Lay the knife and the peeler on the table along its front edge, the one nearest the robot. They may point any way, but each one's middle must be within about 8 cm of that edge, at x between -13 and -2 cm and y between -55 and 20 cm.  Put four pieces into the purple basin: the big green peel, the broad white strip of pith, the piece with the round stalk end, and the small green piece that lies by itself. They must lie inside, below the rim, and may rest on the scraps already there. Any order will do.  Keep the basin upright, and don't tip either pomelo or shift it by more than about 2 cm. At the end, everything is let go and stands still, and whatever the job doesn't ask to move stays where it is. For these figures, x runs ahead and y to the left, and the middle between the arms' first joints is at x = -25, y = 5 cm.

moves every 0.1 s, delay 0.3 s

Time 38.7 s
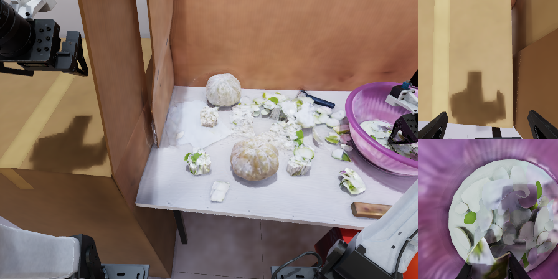C550 R626629354492597523597503523041 L433565343501588548600500498095

R496503500501499503500
R496502500501499503500
R496502499501499503500
R497503499
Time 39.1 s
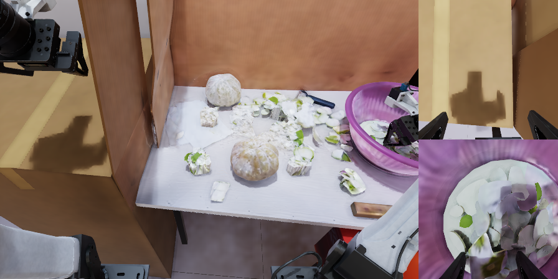C550 R626630355493597525597501523060 L433565343501588548600500498095

R498502499
R499502499
R499502499
hold
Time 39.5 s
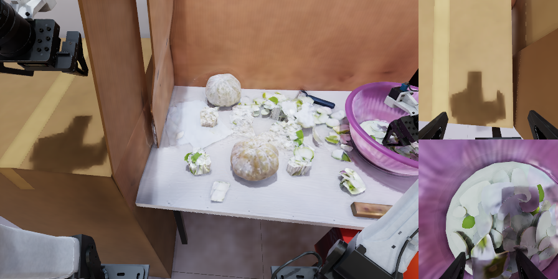C550 R626630355491596526597503524060 L433565343501588548600500498095

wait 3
R500490500
R501479500
R500462502500497498500
R502447505502493496500
R491438513502487494500
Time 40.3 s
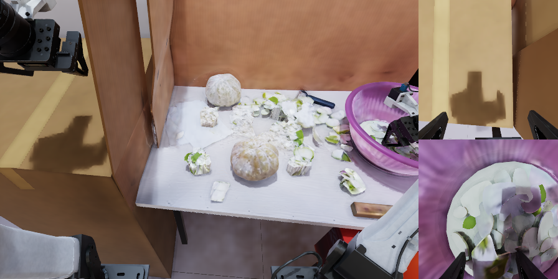C550 R625630354490596525597504524060 L433565343501588548600500498095

R480433520502483494500
R464441533501478493495
R452451543501475492495
R445474548499474492492
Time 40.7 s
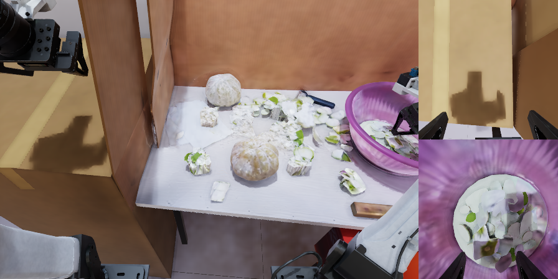C550 R627620356491596526596502528060 L433565343501588548600500498095

R447492548498474492492
R453505549499475491492
R458509552501476491492
R463516554503478490492
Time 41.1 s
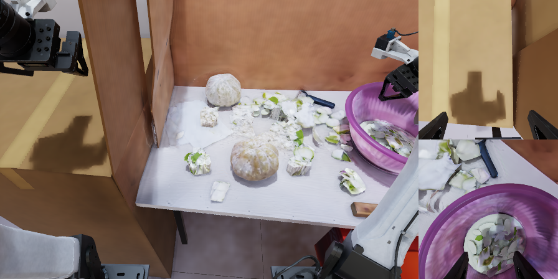C550 R612603374491595529584492554052 L433565343501588548600500498095

R466521556505479490494
R474531550505483492500
R482535548505487493500
R494535538505493494500
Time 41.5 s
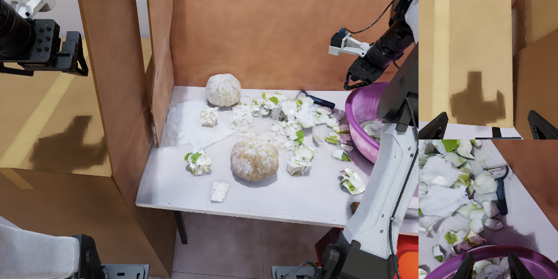C550 R596609390488596526566488574041 L433565343501588548600500498095

R501532532505496494500
R505522522505498495500
R506516518505499495500
R505507514504500495500
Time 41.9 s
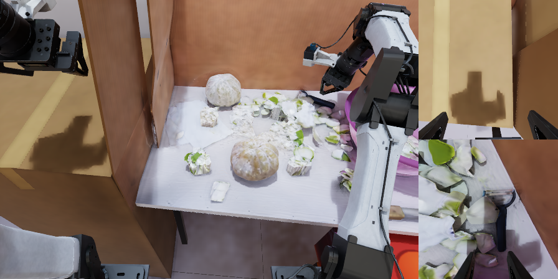C550 R590624403487596525556486582039 L433565343501588548600500498095

R503503510503500496500
R502501507502500496500
R502498506502500496500
R502497506502500497500
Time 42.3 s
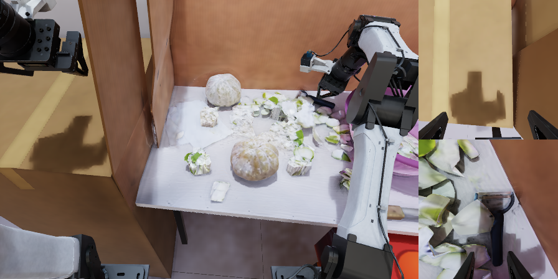C550 R591630406488595527555483582039 L433565343501588548600500498095

R501498505502500497500
R501498504501500497500
R500498504
R498498502
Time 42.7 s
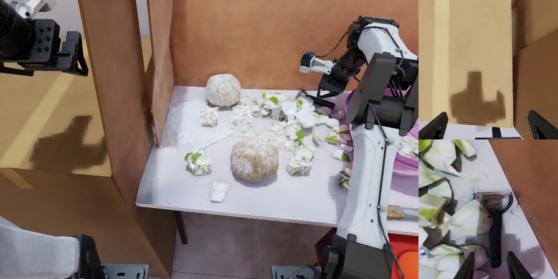C550 R592630407489595528555482582039 L433565343501588548600500498095

R498498502
R499498501
R500498500
hold
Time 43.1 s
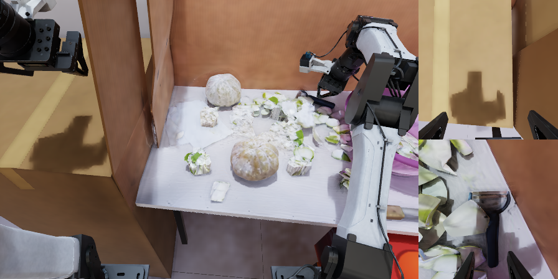C550 R592630408491595529554481582039 L433565343501588548600500498095

hold
hold
R502508501
R505516504
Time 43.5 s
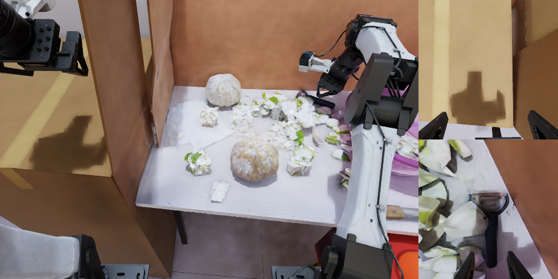C550 R592630408491595529554480582039 L433565343501588548600500498095

R506523506499501501500
R508525507
R508521507
R508511506501501501500
R507506507
R506505505
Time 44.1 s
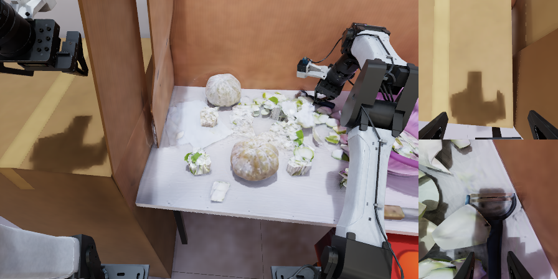C550 R592637409490596526554483582039 L433565343501588548600500498095

R505508501
R506510501
R505513501
R505515500
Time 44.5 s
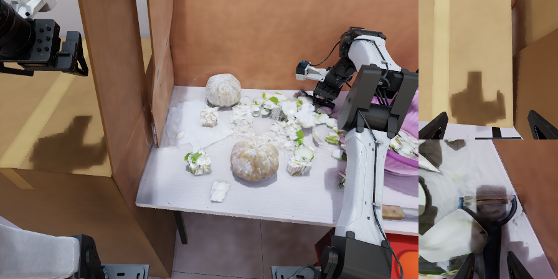C550 R592639411491596527554482582039 L433565343501588548600500498095

R505514498
R505510498
R505507499500500501492
R505507498500500501492
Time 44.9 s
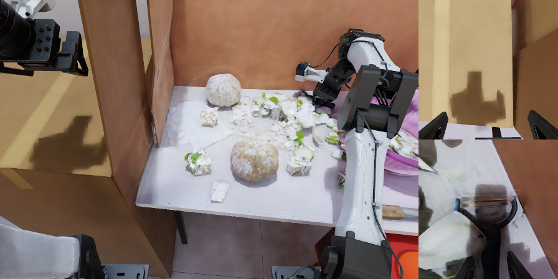C550 R593641411491596528554481582039 L433565343501588548600500498095

R504507498500501501484
R504507498500501501484
R504506498500501501484
R504505498499501500486
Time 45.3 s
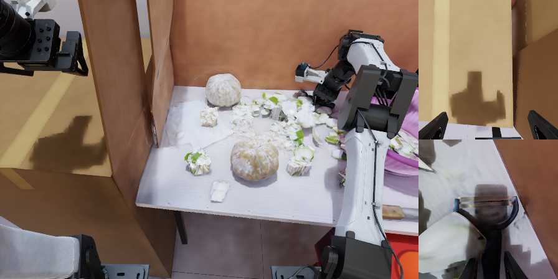C550 R593642411490595528554481582029 L433565343501588548600500498095

R504505498499501500492
R504505498499501500492
R504505498499501500492
R503505498
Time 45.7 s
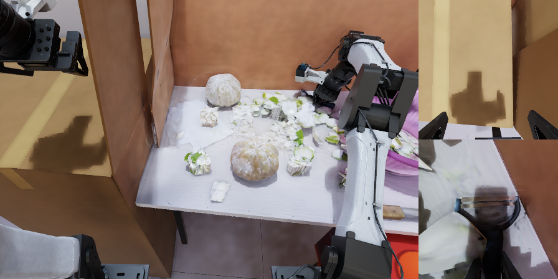C550 R593642411490595529554481582024 L433565343501588548600500498095

R503505497
R502505497
R501505497
R501505497
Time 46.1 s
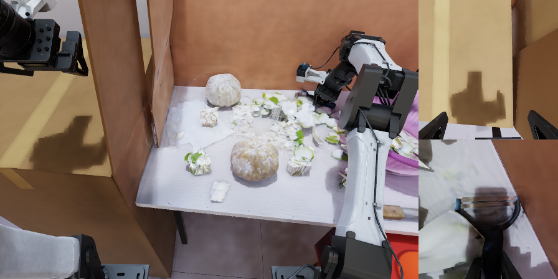C550 R593642412490595529554481582024 L433565343501588548600500498095

R501505497
R501505497
R502501499
R503498501500500500490
R503496501
R502492501
R501488501
R500489501
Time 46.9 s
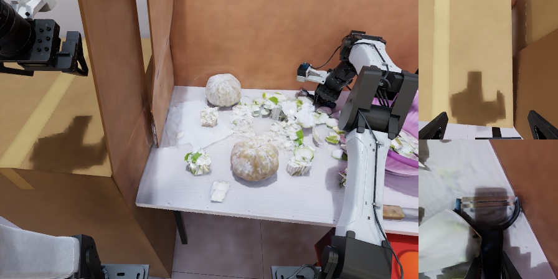C550 R594642412490595530554481582024 L433565343501588548600500498095

R499485499
R498481499
R498480499
R496476501
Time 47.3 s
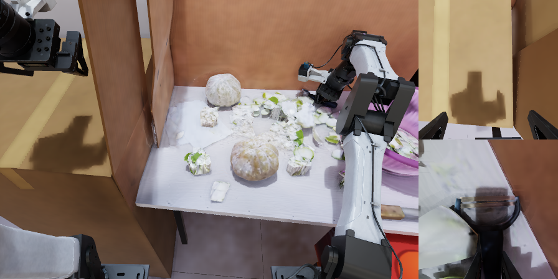C550 R595642412490595529555481582024 L433565343501588548600500498095

R494473502
R493471502
R493474503
R493476504503499500490
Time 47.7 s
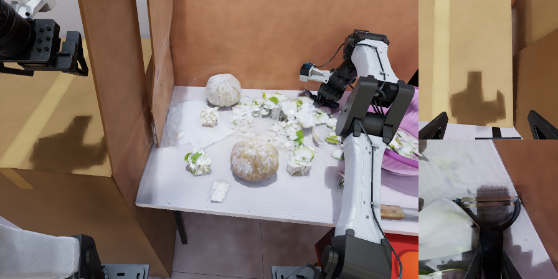C550 R596641411490596527555483581024 L433565343501588548600500498095

R494476506504499500490
R494476507504499500490
R494476507504499499490
R494476507504499499490
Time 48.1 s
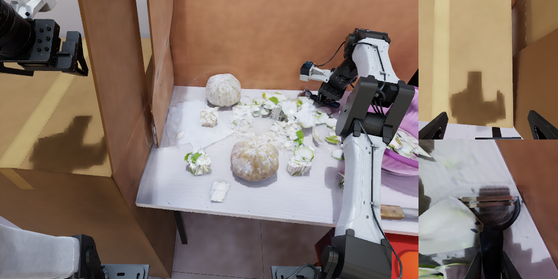C550 R595640410489596526555484582024 L433565343501588548600500498095

R496479506504499500490
R497484504
R496487503
R496488503
